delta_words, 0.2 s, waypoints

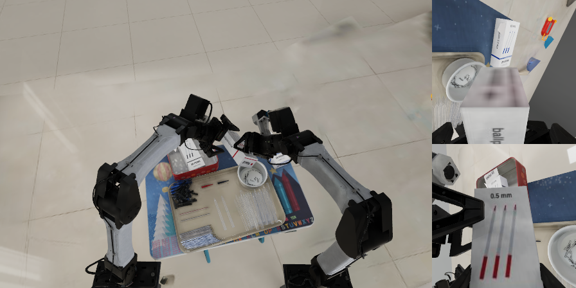R 90 751 488, -65 68 33, 75 64 15, 63. L 41 755 524, 74 65 18, 54 -73 42, 94. Camera 966, 0 83 56, 100 0 0

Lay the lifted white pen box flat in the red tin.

R right 1 up 5 near 1 tipaway 1 close 39 L left 26 up 19 near 6 ccw 1 tipleft 2 open 1
